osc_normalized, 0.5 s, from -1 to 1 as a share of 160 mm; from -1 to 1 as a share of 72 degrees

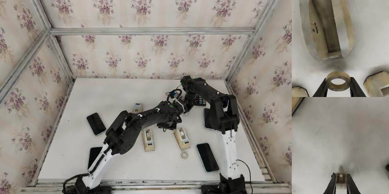R 451 -199 23, 1 2 -100, 78 -63 0, 17. L 343 -68 35, 29 -3 -96, -17 -99 -2, 36. Camera -135 59 870, 64 -2 -77, -1 -100 1

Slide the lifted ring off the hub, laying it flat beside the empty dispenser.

[-0.006, -0.015, 0.008, 0.017, -0.015, -0.001, 0.20, 0.008, -0.004, -0.075, 0.004, 0.003, 0.002, 0.27]
